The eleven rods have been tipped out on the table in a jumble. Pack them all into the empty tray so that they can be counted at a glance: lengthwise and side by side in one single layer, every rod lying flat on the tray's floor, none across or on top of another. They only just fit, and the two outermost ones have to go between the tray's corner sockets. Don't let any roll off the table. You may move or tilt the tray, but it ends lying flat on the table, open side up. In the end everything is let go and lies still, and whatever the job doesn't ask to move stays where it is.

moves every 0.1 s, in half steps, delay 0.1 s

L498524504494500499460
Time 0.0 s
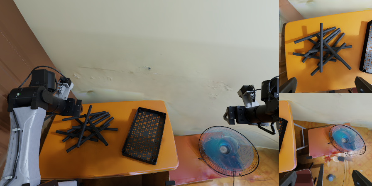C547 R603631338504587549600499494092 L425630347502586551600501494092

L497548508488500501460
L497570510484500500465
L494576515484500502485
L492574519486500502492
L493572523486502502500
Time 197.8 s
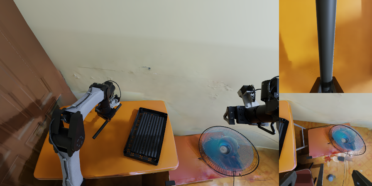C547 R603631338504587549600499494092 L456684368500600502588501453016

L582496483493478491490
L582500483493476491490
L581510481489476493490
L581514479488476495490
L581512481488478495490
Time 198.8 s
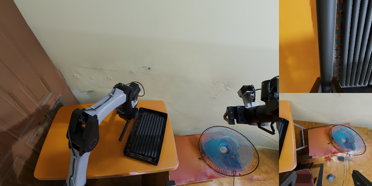C547 R603631338504587549600499494092 L486682366505600504594497467016

L538534482490492499490
L532536487492492497490
L525534491492492497490
L525540493494494497490
L521546494494496497490
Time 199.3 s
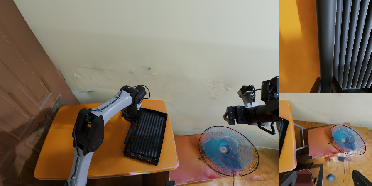C547 R603631338504587549600499494092 L491685364504600502595497470016

L519546494494496497490
L517542494494496497490
L515544494494496497490
L515544492494498497490
L513548491494498497490
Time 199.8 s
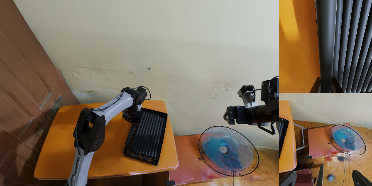C547 R603631338504587549600499494092 L492688365504600502595497470016

L515548492494498497490
L515542492494498497490
L515536494494498497490
L513530491494498497490
L513530491494498497490
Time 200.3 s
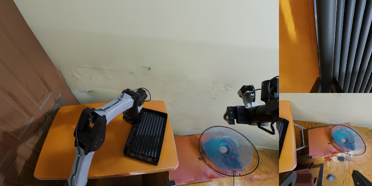C547 R603631338504587549600499494092 L493691365504600502595497470016

L511530491494498497490
L511530489494498497490
L511526491494498497490
L509516495
L506504499
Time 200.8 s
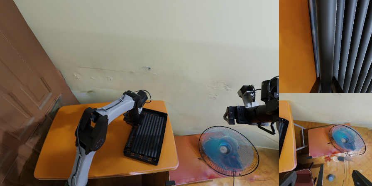C547 R603631338504587549600499494092 L494694364505600500596496471016

hold
hold
hold
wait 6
L500506500
L500514500
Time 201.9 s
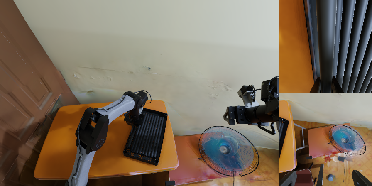C547 R603631338504587549600499494092 L494695363505600499596495471016

L500512502
L504510504
L505512507
L504514504
L502518502
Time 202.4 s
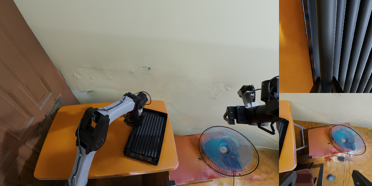C547 R603631338504587549600499494092 L494697363505600499596495471016

L502520502
L502520502
L504514504
L504510504
L504508504
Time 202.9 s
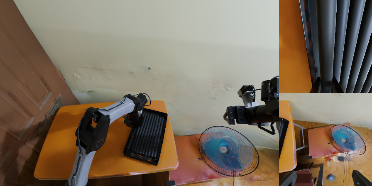C547 R603631338504587549600499494092 L494700363506600499596494471016

L502508502
L502508502
L502508502
L502508502
L502506500
hold
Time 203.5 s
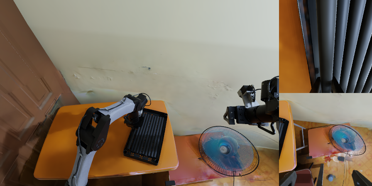C547 R603631338504587549600499494092 L494700363506600499596494471016

hold
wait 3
L500498502500498500514
L500498502500500500507
L500498502500500500505
L500498504
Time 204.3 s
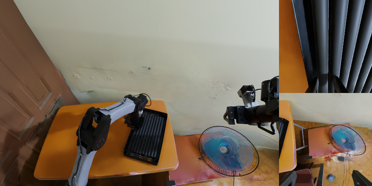C547 R603631338504587549600499494092 L495701363506600499596494471024

L500498504
L500498504
L500498504
L498478502
L498456502
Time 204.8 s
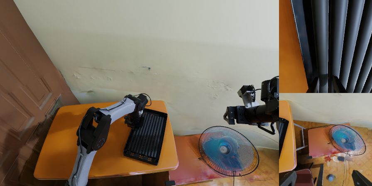C547 R603631338504587549600499494092 L495701363506600500596494471023

L496426498
L491404489
L484426482493500505500
L479454476491500507500
L475482469489500509500
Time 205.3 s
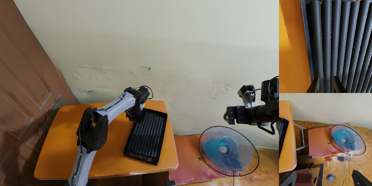C547 R603631338504587549600499494092 L498689367509600504595492471023

L477488473491500507500
L482486480495500506500
L486486484496500504500
L487486487
L491486491
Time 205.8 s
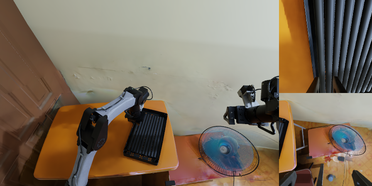C547 R603631338504587549600499494092 L496689364506600499596494471023

L494486495
L496488500
L500488500
L500490500
L500496500
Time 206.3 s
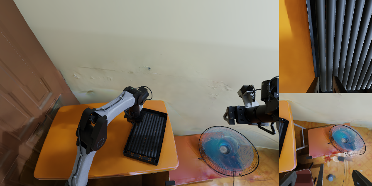C547 R603631338504587549600499494092 L495687364506600499596494472023

hold
L500506500
L500506500
L500506500
L500506500
L500504500
L500504500
L500504500
L500504500
L500504500
L500504500
L500504500
L484482496508500501540
L471460493514500500540
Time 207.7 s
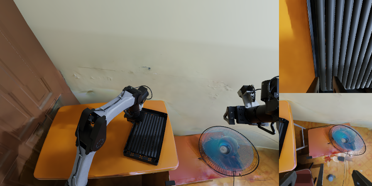C547 R603631338504587549600499494092 L495687363506600499596494472032

L455426491526498497540
L449392503541500492530
L446386512547500491520
L446396518547500493506
L451418523541500496500
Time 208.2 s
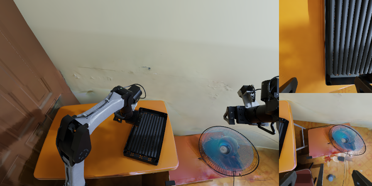C547 R603631338504587549600499494092 L485673357507599511596496472091

L457432522536500498500
L473454525526500499500
L487470527520500498500
L497482528516500500500
L501488528514500500500
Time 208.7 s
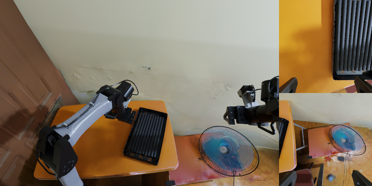C547 R603631338504587549600499494092 L479663356508597523596499472091

L501488526514500498500
L503488526512500497500
L502488522512500497500
L500490516508500499500
L501492510506500499500
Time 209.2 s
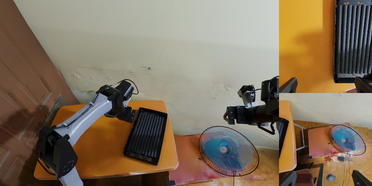C547 R603631338504587549600499494092 L479663358508596526596500472091

L501494506
L500494502
L500496500
L500496498
hold
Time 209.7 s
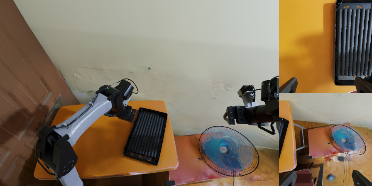C547 R603631338504587549600499494092 L479662359508596528596500472091

hold
hold
hold
hold
hold
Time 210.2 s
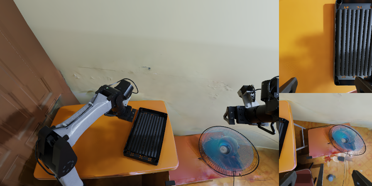C547 R603631338504587549600499494092 L479662359508596528596500472091

hold
hold
hold
hold
hold
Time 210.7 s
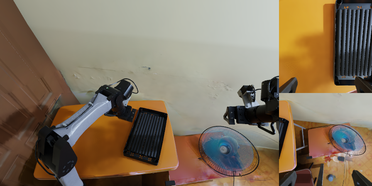C547 R603631338504587549600499494092 L479662359508596528596500472091

hold
hold
hold
hold
hold
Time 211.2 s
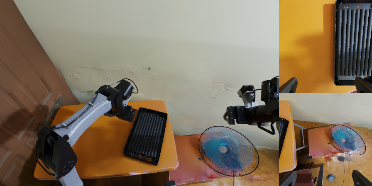C547 R603631338504587549600499494092 L479662359508596528596500472091

done
